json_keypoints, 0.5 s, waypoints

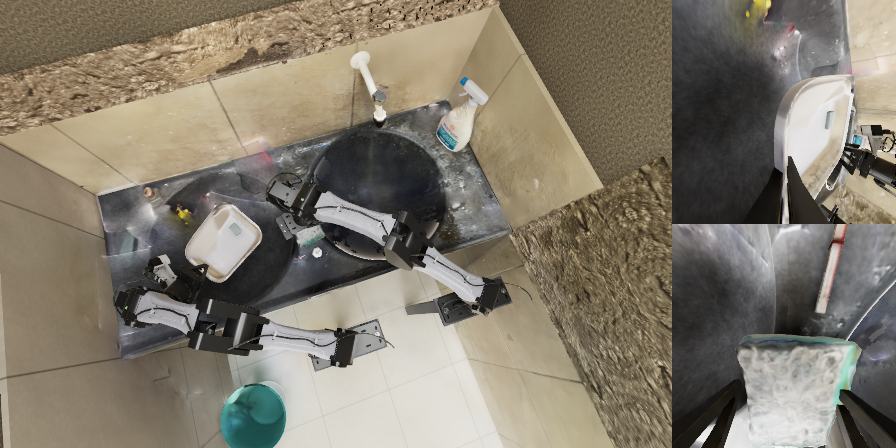R 374 211 19, 10 13 -99, 22 -97 -11, 91. L 324 513 47, 56 -47 -68, 38 -58 72, 3. Camera 69 201 1025, 26 -9 -96, -31 -95 0
{"right": {"points": [361.2, 195.4, 137.6, 361.5, 265.2, 25.4, 386.1, 157.8, 13.4]}, "left": {"points": [256.8, 569.4, 129.3, 328.0, 505.7, 55.6, 319.1, 519.3, 39.0]}}

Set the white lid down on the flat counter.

{"right": {"points": [360.9, 184.1, 177.7, 363.8, 260.1, 69.4, 387.2, 152.0, 52.0]}, "left": {"points": [262.9, 558.7, 149.0, 330.9, 491.9, 75.5, 324.0, 503.8, 61.0]}}
